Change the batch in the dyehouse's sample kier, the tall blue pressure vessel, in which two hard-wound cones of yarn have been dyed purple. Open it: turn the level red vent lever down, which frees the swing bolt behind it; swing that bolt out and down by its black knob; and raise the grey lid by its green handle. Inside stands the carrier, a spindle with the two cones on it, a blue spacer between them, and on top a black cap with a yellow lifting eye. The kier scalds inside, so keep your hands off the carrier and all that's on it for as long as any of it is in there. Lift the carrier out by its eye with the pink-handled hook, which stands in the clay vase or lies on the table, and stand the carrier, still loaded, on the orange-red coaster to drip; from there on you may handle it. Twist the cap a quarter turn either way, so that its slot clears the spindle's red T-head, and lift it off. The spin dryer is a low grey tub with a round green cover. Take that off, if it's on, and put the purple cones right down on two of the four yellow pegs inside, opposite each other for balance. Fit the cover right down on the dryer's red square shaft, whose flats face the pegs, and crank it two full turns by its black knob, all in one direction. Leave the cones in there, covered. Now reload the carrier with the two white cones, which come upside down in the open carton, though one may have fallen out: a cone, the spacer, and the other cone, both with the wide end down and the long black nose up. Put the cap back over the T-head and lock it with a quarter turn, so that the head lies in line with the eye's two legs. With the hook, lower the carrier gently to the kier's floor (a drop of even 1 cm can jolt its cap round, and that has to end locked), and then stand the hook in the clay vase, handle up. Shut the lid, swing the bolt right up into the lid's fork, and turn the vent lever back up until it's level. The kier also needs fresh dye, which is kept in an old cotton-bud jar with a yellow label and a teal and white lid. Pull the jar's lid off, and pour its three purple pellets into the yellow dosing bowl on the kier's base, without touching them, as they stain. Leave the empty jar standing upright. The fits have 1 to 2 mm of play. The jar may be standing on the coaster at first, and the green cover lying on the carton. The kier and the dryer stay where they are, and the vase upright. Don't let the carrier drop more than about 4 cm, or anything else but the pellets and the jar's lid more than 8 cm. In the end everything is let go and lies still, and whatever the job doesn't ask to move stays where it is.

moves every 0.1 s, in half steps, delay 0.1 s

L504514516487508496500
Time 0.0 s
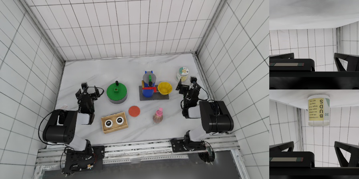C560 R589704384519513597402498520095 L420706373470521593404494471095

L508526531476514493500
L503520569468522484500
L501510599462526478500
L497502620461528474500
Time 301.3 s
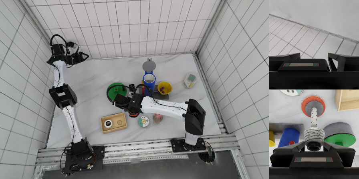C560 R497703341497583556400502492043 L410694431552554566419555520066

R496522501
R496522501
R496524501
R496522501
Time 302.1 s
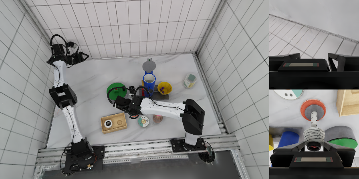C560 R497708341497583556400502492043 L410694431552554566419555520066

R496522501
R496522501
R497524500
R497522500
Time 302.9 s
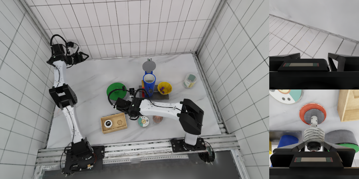C560 R497713341497583556400502492043 L410694431552554566419555520066

R497522500
R496522501
R497524500
R497522500
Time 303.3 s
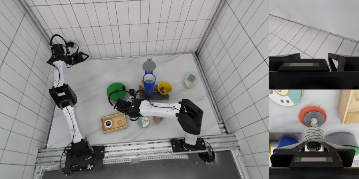C560 R497715341497583556400502492043 L410694431552554566419555520066

R499522501
R499522501
R499524501
R499522501
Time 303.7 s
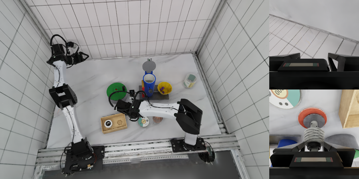C560 R497718341497583556400502492043 L410694431552554566419555520066

R497522500
R497522500
R499524501
R499522501
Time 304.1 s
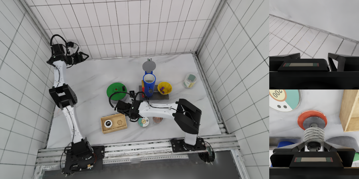C560 R497720341497583556400502492043 L410694431552554566419555520066

R500522500
R500522500
R501524499
R501524499
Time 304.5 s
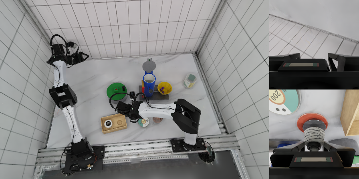C560 R497723341497583556400502492043 L410694431552554566419555520066

R501518499
R500512500
R500510500
R500508500
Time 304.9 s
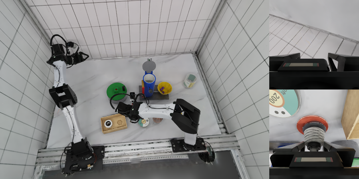C560 R497724341497583556400501492043 L410694431552554566419555520066

R501508499
R501508499
R501508499
R500504500
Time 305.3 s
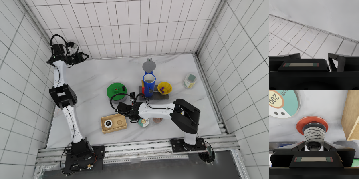C560 R497725341496583556400501492043 L410694431552554566419555520066

hold
hold
hold
R501500501499500499517
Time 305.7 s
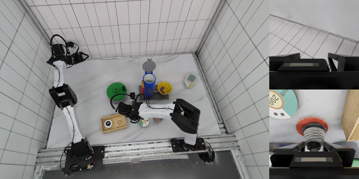C560 R497725341496583555400500492043 L410694431552554566419555520066

R501500501499500499517
R501500501499500499511
hold
hold
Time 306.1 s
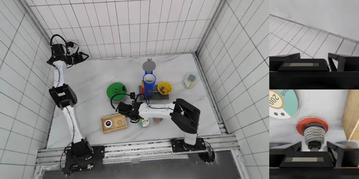C560 R497726341496583555400501492059 L410694431552554566419555520066

hold
R504482487500500497500
R507466476
R515444463500502494500
R519420456503504494500
R528384454503514497500
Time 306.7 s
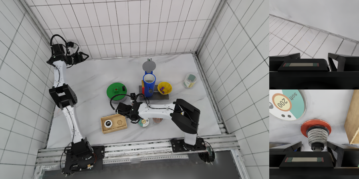C560 R499724339500585553401506491059 L410694431552554566419555520066

R542360460501524499500
R558344477499540501500
R577342487496550501500
R598354491496554504515
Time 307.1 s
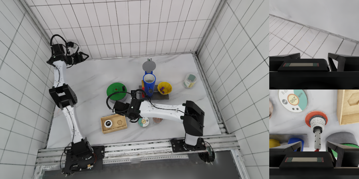C560 R500705334503586551400503501059 L410694431552554566419555520066

R616368490494554506515
R640392489491554506508
R647406488491552508500
R657434484490550507500
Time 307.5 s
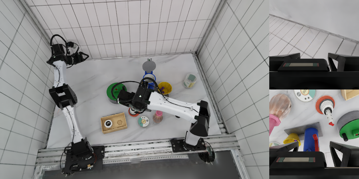C560 R513686335510587548403497526073 L410694431552554566419555520066

R661454482490550507500
R663474481489548506500
R659486482489544503500
R650494485489542506500
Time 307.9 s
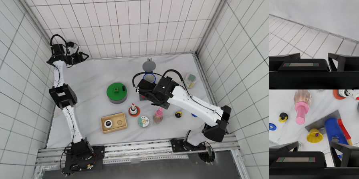C560 R536678335517590540414494550073 L410694431552554566419555520066

R646498486490540507500
R639506493493538510500
R632512500497534511500
R626526506498532510500
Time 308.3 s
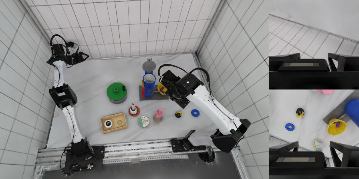C560 R561678335523592531431492572073 L410694431552554566419555520066

R623534512501530510500
R617552517503530509500
R613562524504530507500
R599586527504530507500
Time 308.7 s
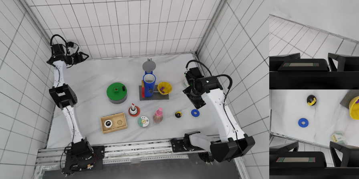C560 R584685335526594522454493588073 L410694431552554566419555520066

R589600531506532506500
R569618531506534506500
R553626532507538507500
R534628526506536506500
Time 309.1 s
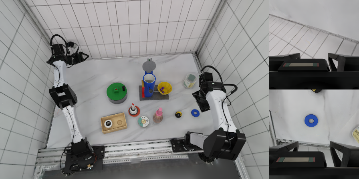C560 R599704335527596510475497597073 L410694431552554566419555520066

R521626519506534506500
R508596514506524503500
R503568509507516502500
R500536506507510499500
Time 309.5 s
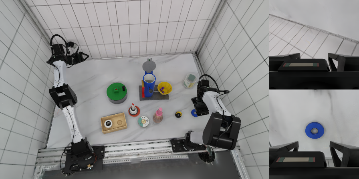C560 R602724335525597501488502599073 L410694431552554566419555520066

R500522500504506501500
R499512499
R497508497
R496506496
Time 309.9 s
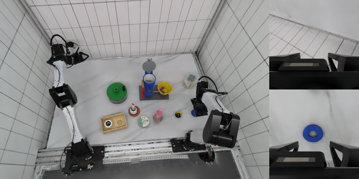C560 R602727335525597502490500599073 L410694431552554566419555520066

R496504493
R496504493
R496504493
R497504494
